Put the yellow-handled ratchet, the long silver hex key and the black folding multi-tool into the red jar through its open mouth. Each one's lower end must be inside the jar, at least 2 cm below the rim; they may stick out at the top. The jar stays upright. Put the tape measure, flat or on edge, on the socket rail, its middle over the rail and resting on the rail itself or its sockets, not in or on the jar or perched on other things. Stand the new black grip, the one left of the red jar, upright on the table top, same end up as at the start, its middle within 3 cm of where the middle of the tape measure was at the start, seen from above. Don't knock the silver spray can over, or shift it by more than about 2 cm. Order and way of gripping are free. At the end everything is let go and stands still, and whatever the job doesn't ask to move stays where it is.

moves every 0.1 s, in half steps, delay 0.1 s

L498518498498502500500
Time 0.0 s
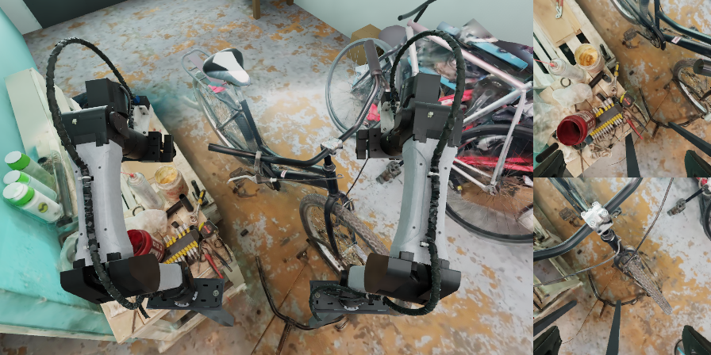C558 R563641356500588547600501499093 L424642355499589545600501501093

L497538495496504501500
L497562493492508501500
L495570491494512501500
L493568495498512502500
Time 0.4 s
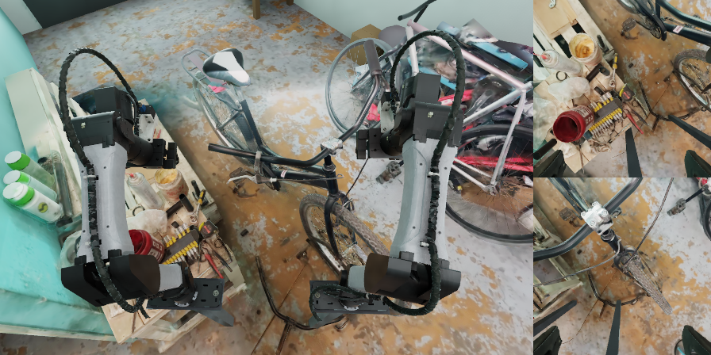C558 R563641356500588547600501499093 L424652354500592538600501499093

L495570495500514502500
L496570499500516502500
L496572499500516502500
L496572501500516502500
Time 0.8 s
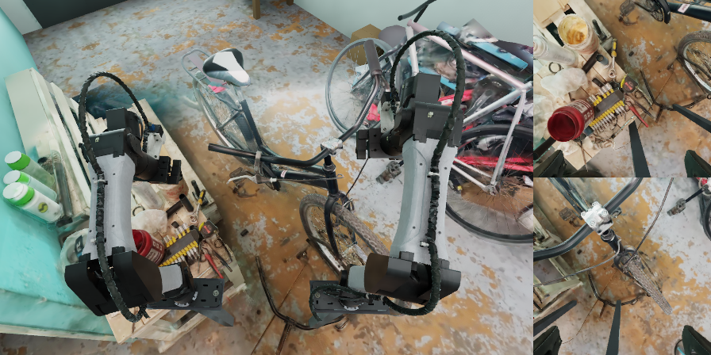C558 R563641356500588547600501499093 L423665351501594533600501494093

L496574501500516502500
L495572503502516502500
L497574506502518502500
L499574508504520503500
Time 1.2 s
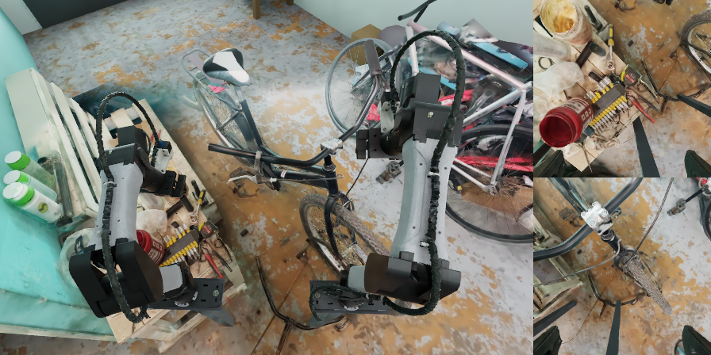C558 R563641356500588547600501499093 L422681349502596527599502486093

L500576510503522505500
L500580512503524507500
L502584514501526506500
L503584517501528508500
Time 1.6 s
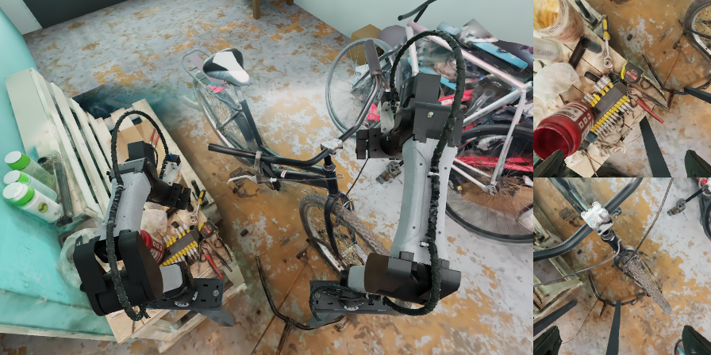C558 R563641356500588547600501499093 L422693348503597525598503478093

L503584521502530510500
L505584523506532513500
L506584523506534515500
L508582526508536515500
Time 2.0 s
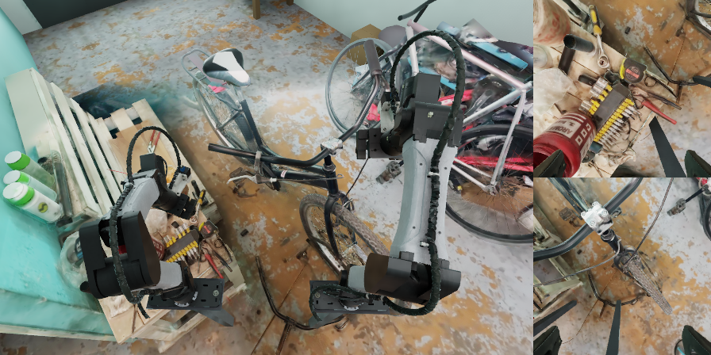C558 R563641356500588547600501499093 L423710349502598522593506464093

L508582530509536518500
L508574530510534516500
L509574532510534516500
L509574534511536518500
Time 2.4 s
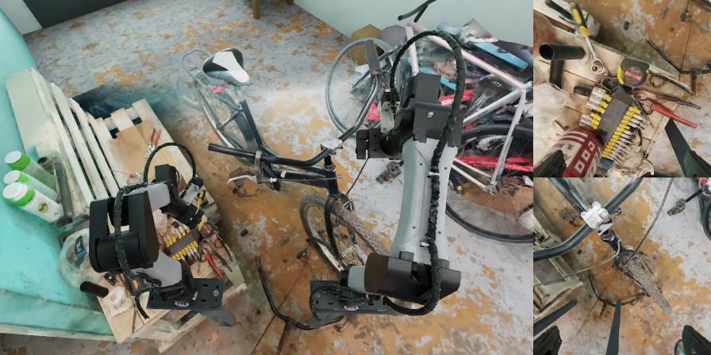C558 R563641356500588547600501499093 L425722350500598521586511450093

L510574530510536516500
L508578528506532515500
L508578530504528513500
L510582530502528510500
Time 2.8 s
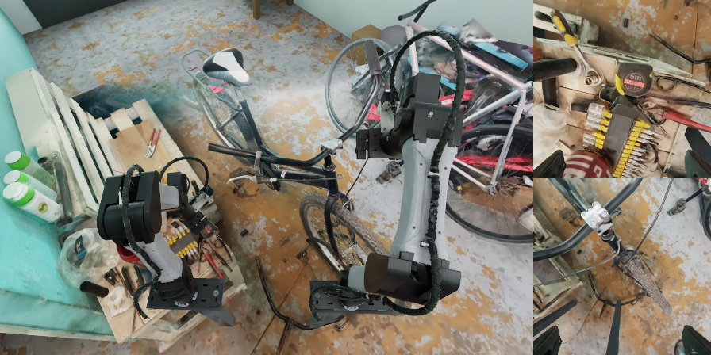C558 R563641356500588547600501499093 L426735352498598522576516437093

L510576526497522508500
L508566528495516505500
L507550531495512503500
L508542528496510501500
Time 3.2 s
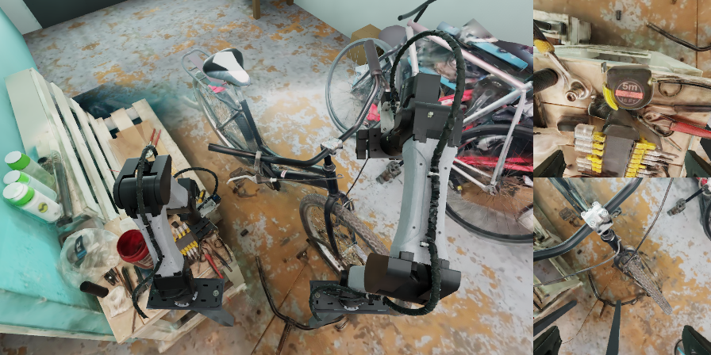C558 R563641356500588547600501499093 L428749354497598517570515430093

L508536513492508501500
L508528503492506499500
L507524497492504499500
L507522495492504499500
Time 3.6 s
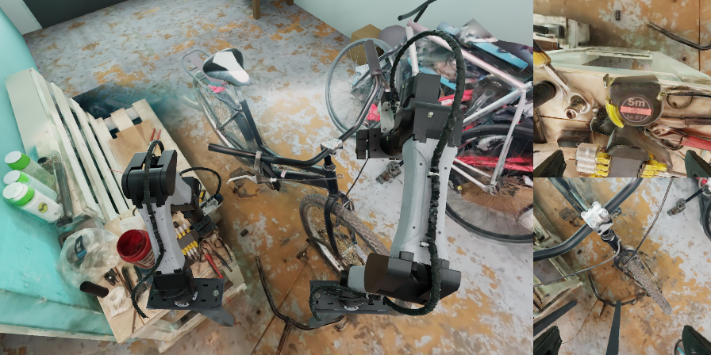C558 R563641356500588547600501499093 L428754357497599516568514428093

L507524495490504498500
L509524497490504498500
L509524495490506498500
L509524491490506498500
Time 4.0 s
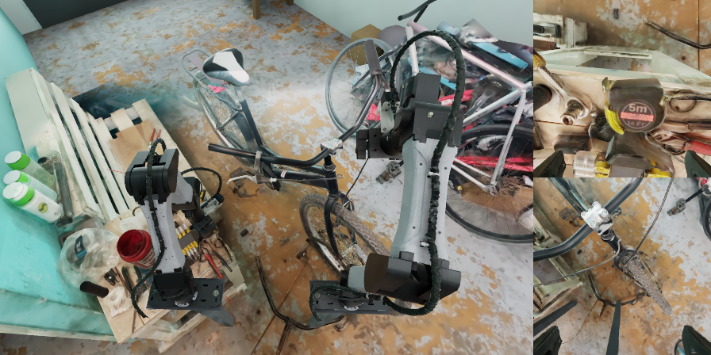C558 R563641356500588547600501499093 L428756358497599514568512427093

L510518487490504498500
L508512487490504498500
L508508489492504499500
L508506489492504499500
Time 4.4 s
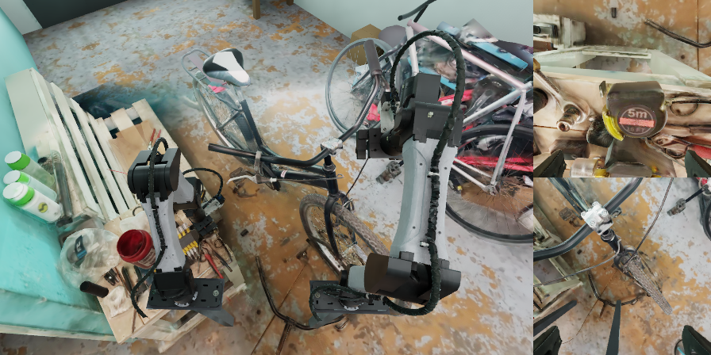C558 R563641356500588547600501499093 L428758358497599513567512427093

L506508485492504499500
L506508485492504499500
L506508485492502499500
L506508485492502499500
L506508485492502499500
L506508485492502499500
L506508485492502499500
L506506485492502499500
L506504489
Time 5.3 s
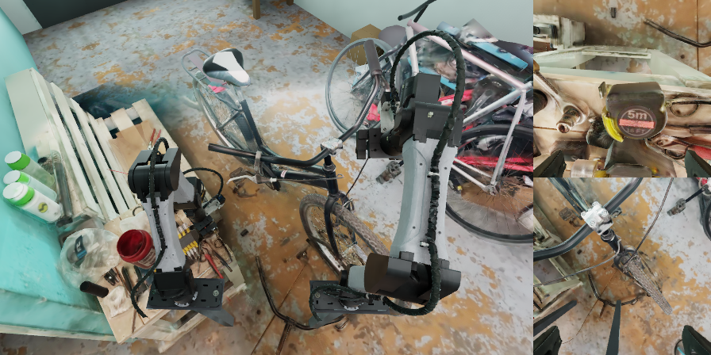C558 R563641356500588547600501499093 L429759358497599512567511426093

L503502494
hold
hold
L503502496
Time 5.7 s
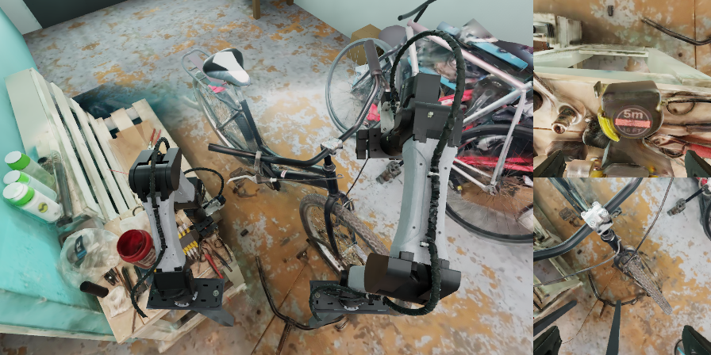C558 R563641356500588547600501499093 L429759357497599510566510426093

L501502496
L503502496
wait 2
L501518496496500499500
L499536494492500499500
L499552494488500498500
L499554496490500498500
L498540500494500499500
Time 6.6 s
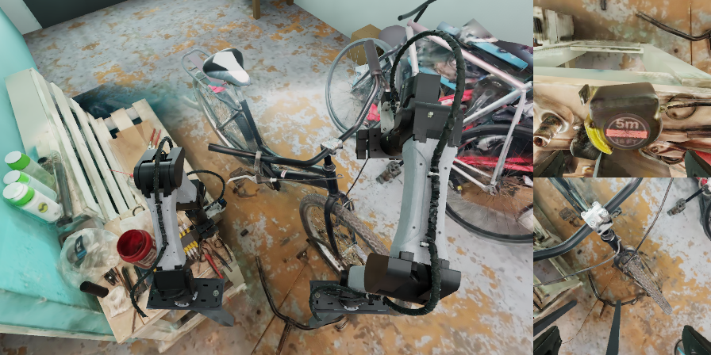C558 R563641356500588547600501499093 L429765356498600505566505425093

L498532500494500499500
L497526504
L497524506
L498518500498500500500
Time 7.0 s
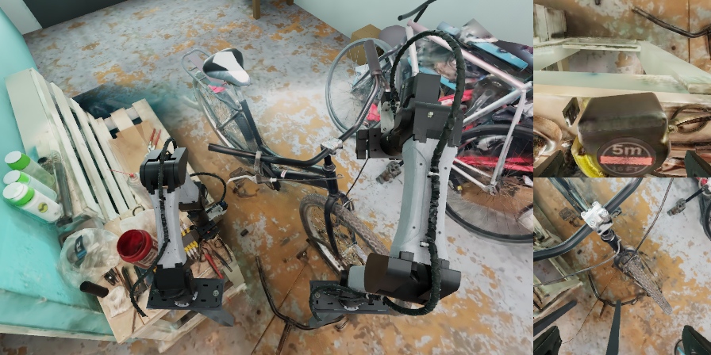C558 R563641356500588547600501499093 L429771356498600501566502425093

L498516500
L498516502498500500500
L498518502
L498520500498500500500
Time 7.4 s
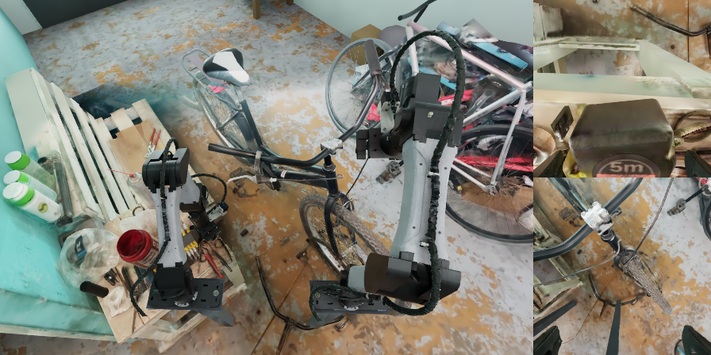C558 R563641356500588547600501499093 L429774356498600500566501425093

L498516498
L498510500498500500460
L498504502500500500460
L498500502500500500460
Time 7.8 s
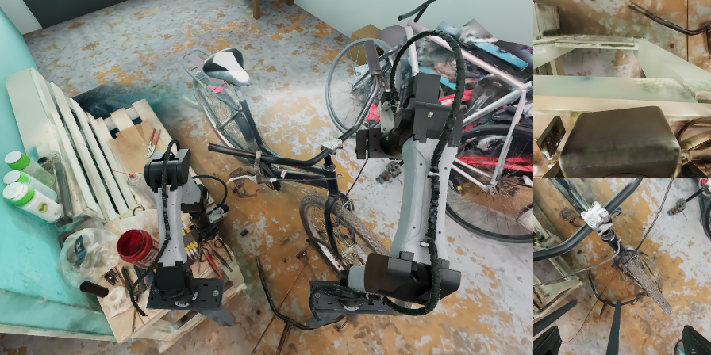C558 R563641356500588547600501499093 L429776355498600498566500425071

L498500500500500500460
L498500500500500500460
L498500502500500500460
hold
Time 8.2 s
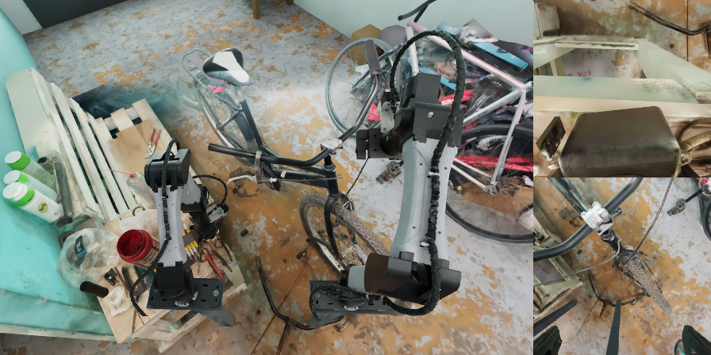C558 R563641356500588547600501499093 L429776356498600498566500425067

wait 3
L498482500
L498462500
L498432500502502498490
L498402502502506498490
L496384510507520497490
L496384512509532495490
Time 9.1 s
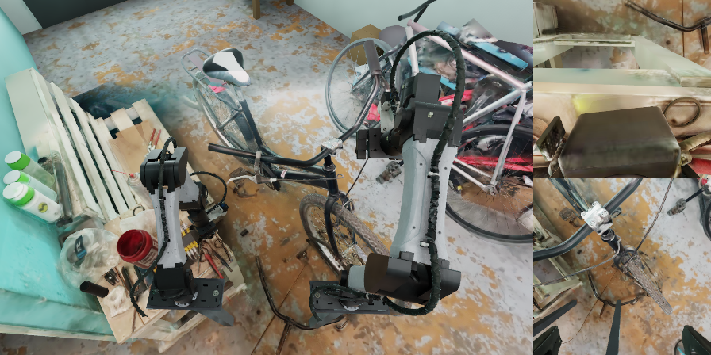C558 R563641356500588547600501499093 L429768355498600498564500424067

L480414487507542493490
L463442462504544490490
L446472443504546490490
L439484440506548489490
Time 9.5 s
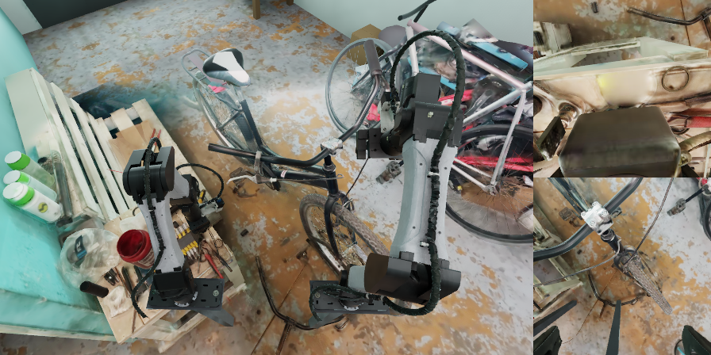C558 R563641356500588547600500499093 L424756352501600502549501413066

L463486468509540491490
L460486484515542492490
L457484493519542493490
L464484494517536493490
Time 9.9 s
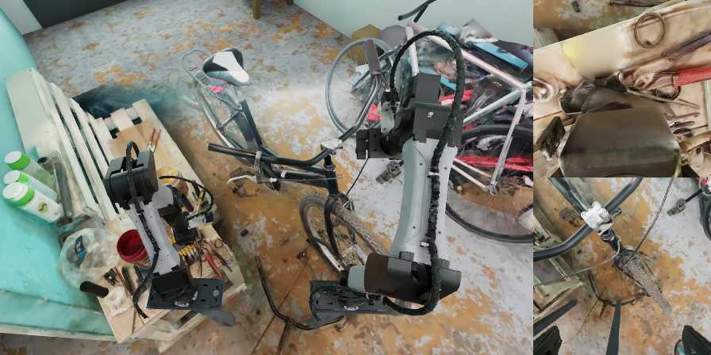C558 R563641356500588547600500499093 L417757344505600500535498406066

L463490490515532494490
L473494494515532494490
L475498492515530492490
L481498491511522494490
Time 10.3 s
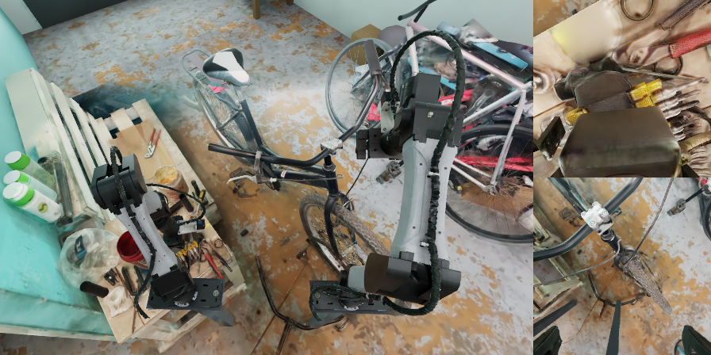C558 R563641356500588547600500499093 L409757341507600504521503402066

L495506495509516493490
L509514497505510493490
L512518498503506492490
L512518500503504494490
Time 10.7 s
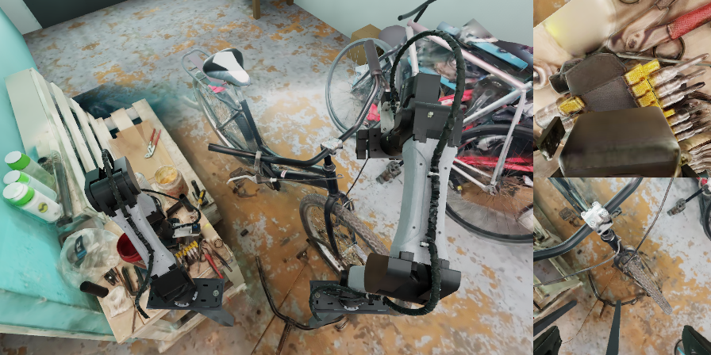C558 R563641356500588547600500499093 L408759340508600505515503401066

L507510507507502495490
L504508511507500497490
L504510511507500495490
L507510509505500495490
